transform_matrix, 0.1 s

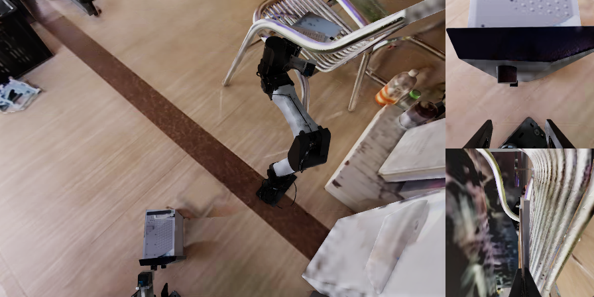R 228 -658 417, -10 -100 0, -1 1 -100, 3. L 71 244 161, 41 -40 -82, -70 -71 1, 58. Camera -18 32 971, 29 -32 -90, -74 -67 0
right matrix: -0.995 -0.007 -0.096 0.228 0.096 0.006 -0.995 -0.658 0.007 -1.000 -0.005 0.417; gripper: 0.003
left matrix: 0.588 -0.700 0.405 0.071 -0.573 -0.714 -0.404 0.244 0.572 0.005 -0.820 0.161; gripper: 0.058

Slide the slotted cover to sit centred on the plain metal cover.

right matrix: -0.995 -0.013 -0.103 0.228 0.103 0.010 -0.995 -0.658 0.014 -1.000 -0.009 0.416; gripper: 0.018
left matrix: 0.588 -0.700 0.405 0.071 -0.573 -0.714 -0.403 0.244 0.571 0.005 -0.821 0.160
